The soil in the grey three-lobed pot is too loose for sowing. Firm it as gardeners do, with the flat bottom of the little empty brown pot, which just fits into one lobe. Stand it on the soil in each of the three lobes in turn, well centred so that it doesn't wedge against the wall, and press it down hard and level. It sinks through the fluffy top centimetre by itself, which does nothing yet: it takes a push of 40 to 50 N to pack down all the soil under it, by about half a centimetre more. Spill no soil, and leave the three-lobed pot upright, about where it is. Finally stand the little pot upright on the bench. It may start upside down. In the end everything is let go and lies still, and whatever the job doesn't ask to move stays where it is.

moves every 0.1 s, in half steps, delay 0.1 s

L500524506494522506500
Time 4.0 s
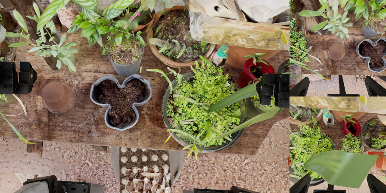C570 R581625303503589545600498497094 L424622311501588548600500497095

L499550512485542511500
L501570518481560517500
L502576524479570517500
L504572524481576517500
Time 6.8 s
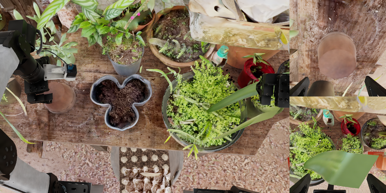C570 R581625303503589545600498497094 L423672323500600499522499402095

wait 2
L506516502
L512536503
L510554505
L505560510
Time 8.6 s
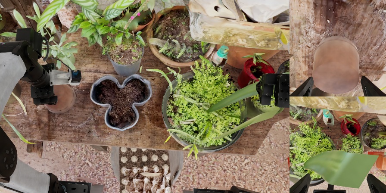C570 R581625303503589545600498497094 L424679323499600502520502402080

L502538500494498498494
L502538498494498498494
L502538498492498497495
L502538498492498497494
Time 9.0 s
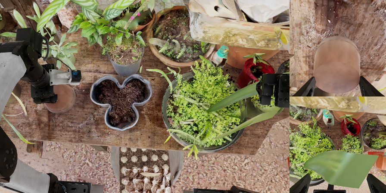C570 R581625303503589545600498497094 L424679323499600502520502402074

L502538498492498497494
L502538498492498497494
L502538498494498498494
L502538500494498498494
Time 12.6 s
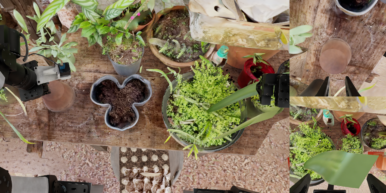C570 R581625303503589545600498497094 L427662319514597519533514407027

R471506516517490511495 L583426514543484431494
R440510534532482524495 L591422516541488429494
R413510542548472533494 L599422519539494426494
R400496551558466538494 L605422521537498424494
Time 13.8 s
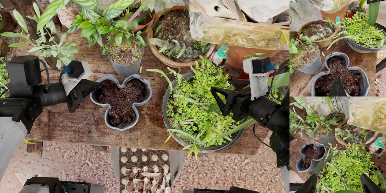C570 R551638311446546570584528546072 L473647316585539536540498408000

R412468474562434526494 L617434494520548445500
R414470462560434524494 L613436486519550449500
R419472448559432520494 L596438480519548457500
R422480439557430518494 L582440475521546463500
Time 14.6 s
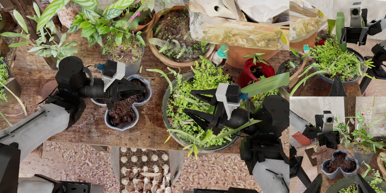C570 R529641300407506537537512592055 L502645311600506499500489401000

R482488469522478501494 L504456498519506489500
R488494477514484501494 L502462500519506491500
R491498483508490501494 L502466500517504493500
R493502489502492500494 L502468502515504493500
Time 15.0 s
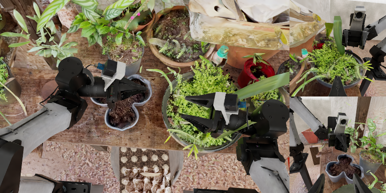C570 R526638296404501527527501596047 L503642311600503497497491400000

R495504492498494502494 L502474502512502495500
R496506494498496502494 L500484500508502497500
R496506494498496502494 L500492500
R496504496
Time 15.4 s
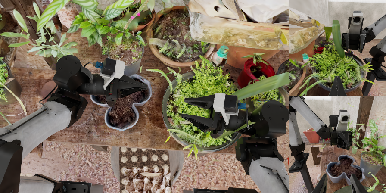C570 R526639295403501525525500597038 L503639311600501495495497400000

hold
hold
hold
hold
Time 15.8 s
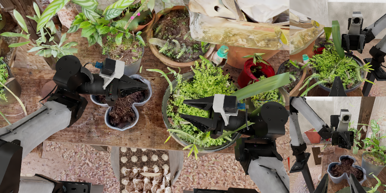C570 R525639295403500524524500597036 L503639311600501495495498400000

hold
L463502514499480508540
L426502527499460514540
L394502533502446524540
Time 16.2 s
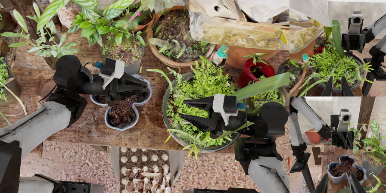C570 R525639295403500524524500597036 L501638312600502498498497400028

L378516532500440534540
L376542528491444543540
L374556526484446551528
L370558519484452559512
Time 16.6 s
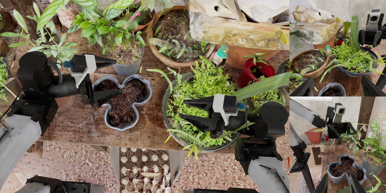C570 R525639295403500524524500597036 L482634318595514528528504404086

L369560507482458563505
L372566497479466569500
L373572487475472570500
L377578484471480574500
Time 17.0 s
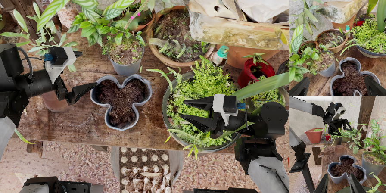C570 R525639295403500524524500597036 L461636323577539550549513414094

L379584482465484576500
L385588478461492578500
L389586474459498577500
L397590475455506575500
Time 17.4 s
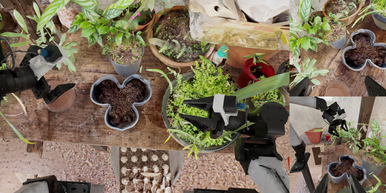C570 R525639295403500524524500597036 L444644325553569550551521417094

L401592475451512575500
L413598476447518571500
L424598475443524568500
L446594472444528560500
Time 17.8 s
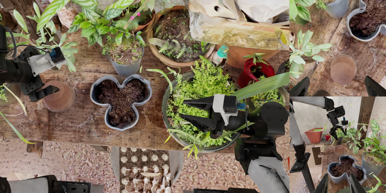C570 R525639295403500524524500597036 L430656326526591532541519411094

L462586473446528552500
L472566472455524539500
L476548472464518530500
L480526473475512520500
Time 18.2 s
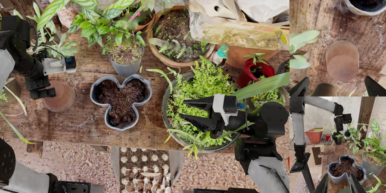C570 R525639295403500524524500597036 L426669327506599509527507404094

L488512473481508513500
L494506474485506507500
L496506474486506503500
L498508474486504501500
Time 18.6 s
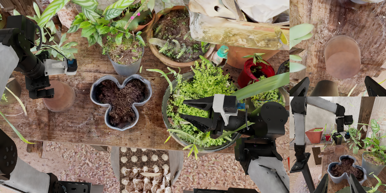C570 R525639295403500524524500597036 L424670327500600505524505403094

L500508474486504501500
L499508478488504501500
L499506486492502501500
L501502492
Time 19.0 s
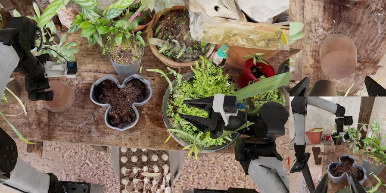C570 R525639295403500524524500597036 L424671325500600500522501403094

L500502496
hold
hold
hold
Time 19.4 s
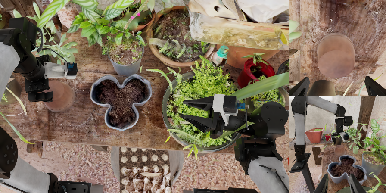C570 R525639295403500524524500597036 L424671324499600499522499402094

L502524504
L502548506
L502566504
L502574504
L499560510
L499546514506498500500
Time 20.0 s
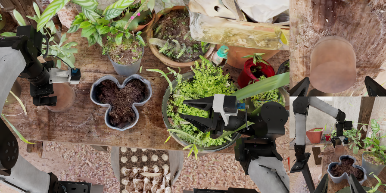C570 R525639295403500524524500597036 L424680323500600496521496402094

L499530512506498500500
L499524508
L500516504504498500495
L500512502502498500495
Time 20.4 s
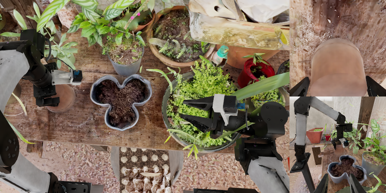C570 R525639295403500524524500597036 L424684324500600498521498402094

L500510500502500500495
L500510500502500500495
L500510500502498500495
L500508500502498500495
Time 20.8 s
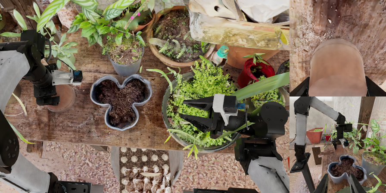C570 R525639295403500524524500597036 L424684324499600499521499402087

L500508500502498500495
L500508498500500500495
L500508498500500500508
L500508498
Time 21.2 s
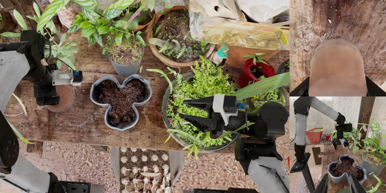C570 R525639295403500524524500597036 L424684324499600499521499402086

L500508498
L500508498
L500508498
L500508498
L500508498
L500508498
L500508498
L500508498
L500508498
L500508498
L500508498
L500502498
L500494498
L500482498
L500468500
L500468500
L500470502
L500474502
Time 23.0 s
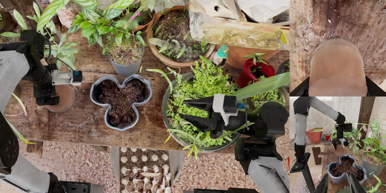C570 R525639295403500524524500597036 L424684324499600499521499402086

L500474502
L500474504
L500474504
L500478504
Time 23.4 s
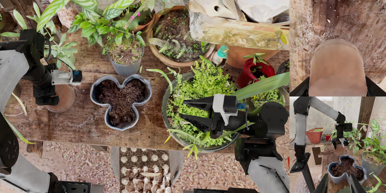C570 R525639295403500524524500597036 L424683324499600498521498402086

L500486500
L500490498
L500492500
L500494502
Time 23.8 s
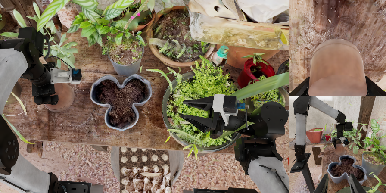C570 R525639295403500524524500597036 L424681324499600498521498402086

L500496504
hold
hold
hold
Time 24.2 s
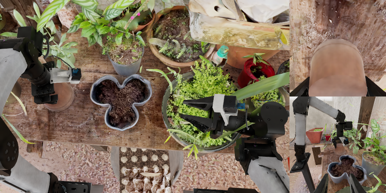C570 R525639295403500524524500597036 L424680324499600499521499402086

hold
L500482500
L500464500
L506432496515490485500
L511410487532480472500
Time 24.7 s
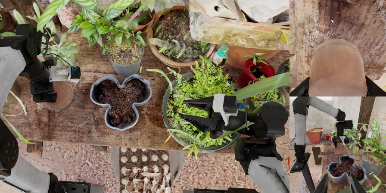C570 R525639295403500524524500597036 L424677325499600501521501402086

L527402480541476459500
L538410478542472449500
L559432486538478440500
L573446495535482432500
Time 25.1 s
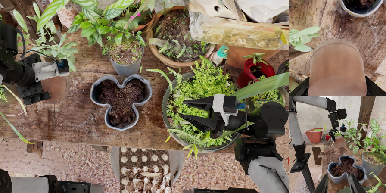C570 R525639295403500524524500597036 L426659321513596524533518407086

L584450502533488428500
L592444508533490426500
L601446511531496424500
L608446509527500424500
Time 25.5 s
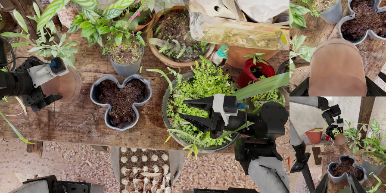C570 R525639295403500524524500597036 L437651319538584540545521413086

L616450510525508424500
L624450510523514423500
L626454509519520423500
L626452509517524425500
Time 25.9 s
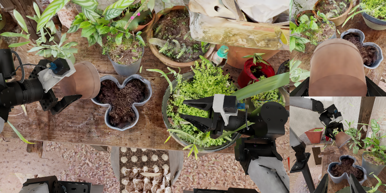C570 R525639295403500524524500597036 L453646317563563546549514414086

L626452507515530429500
L628452503515534431500
L627452497514540435500
L625456494512544439500
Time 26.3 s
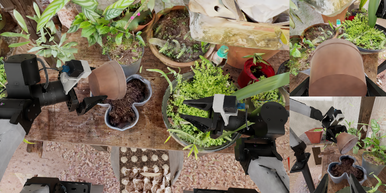C570 R525639295403500524524500597036 L473644316585538537540502408086

L619460492510548447500
L615462486509550451500
L600464479511548459500
L584468474512546465500
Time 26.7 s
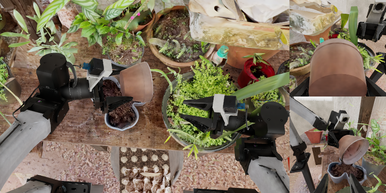C570 R525639295403500524524500597036 L493643315597516516517493402086

L558472476514538473500
L542474479513530479500
L523474488513518485500
L511476493513512489500
